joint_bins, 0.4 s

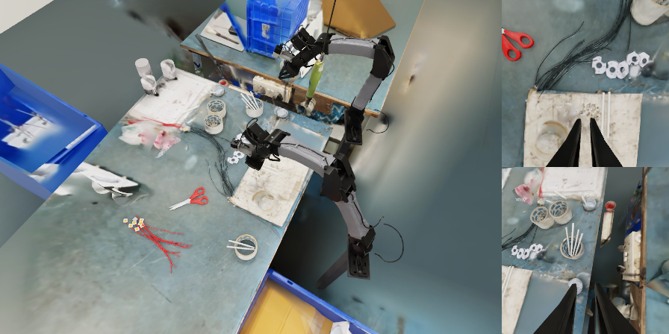R joints -20 84 72 -41 -13 -4, 381 -402 198, 63 2 -77, -15 -98 -15, 27. L joints -30 126 116 -55 -2 -17, 461 46 123, 37 -18 -91, -26 -96 9, 14. Camera 364 702 1161, 8 -52 -85, -99 -15 0

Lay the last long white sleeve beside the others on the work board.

145 140 101 188 141 154 74 147 109 107 131 137 146 35
